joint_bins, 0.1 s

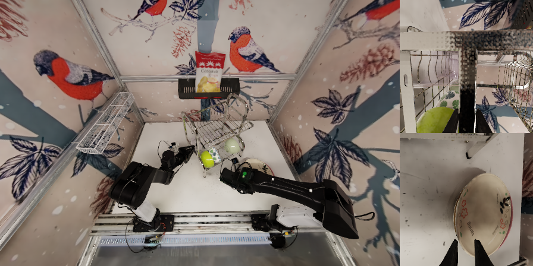R joints 58 81 51 -64 40 44, 201 -186 113, 51 -39 -77, 12 -85 51, 17. L joints -18 98 26 66 27 -87, 372 108 146, 71 -70 -10, 6 -8 100, 19. Camera -48 62 797, 64 0 -77, -1 -100 -1

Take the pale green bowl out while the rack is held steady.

104 110 122 145 103 102 64 128 128 128 128 128 128 15
